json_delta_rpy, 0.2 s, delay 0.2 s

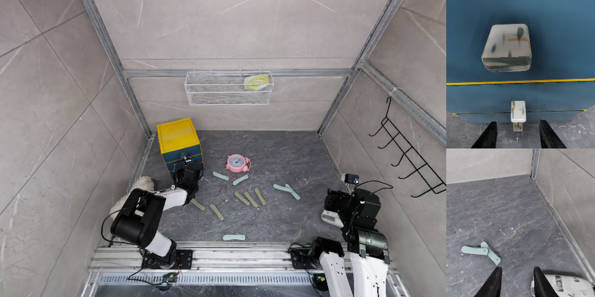R 190 -355 228, 83 -22 -51, -25 -97 0, 33. L 390 263 103, 83 30 -46, 32 -95 -4, 42. Camera -135 70 875, 65 1 -76, 0 -100 -1

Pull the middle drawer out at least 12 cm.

{"left": {"position": {"x": -0.1, "y": -0.2, "z": 0.6}, "rotation": {"roll": -0.1, "pitch": -0.1, "yaw": 0.0}}}
